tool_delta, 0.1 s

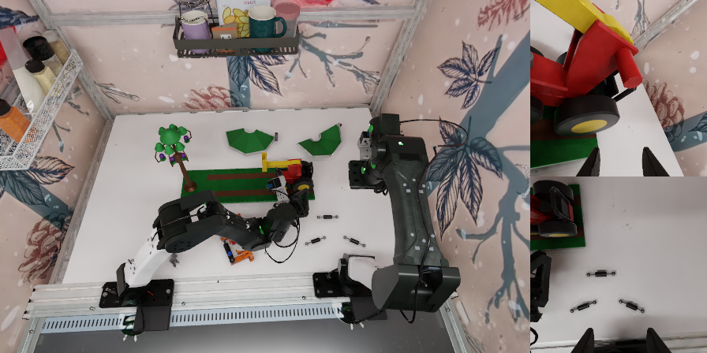R 260 656 419, 1 95 31, 100 0 -2, 41. L 122 803 472, 51 19 84, 65 -73 -23, 34. Camera 893, 0 83 55, 100 0 0

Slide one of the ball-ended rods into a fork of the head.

R463547535490502536501 L481517493488473543501
